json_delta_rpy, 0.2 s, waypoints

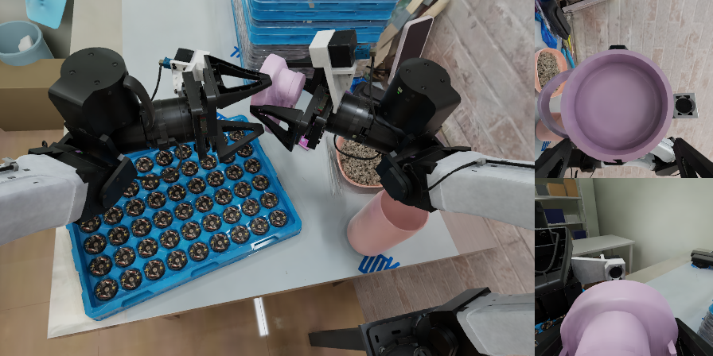R 365 -98 223, 56 83 -3, 83 -56 -2, 88. L 329 -71 230, 9 -100 -1, 2 -1 100, 94. Camera 65 6 566, 42 -18 -89, -20 -97 10

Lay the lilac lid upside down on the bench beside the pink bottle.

{"right": {"position": {"x": -11.4, "y": 8.6, "z": 4.7}, "rotation": {"roll": 0.0, "pitch": -0.4, "yaw": -0.8}, "grip": 0.74}, "left": {"grip": 1.00}}
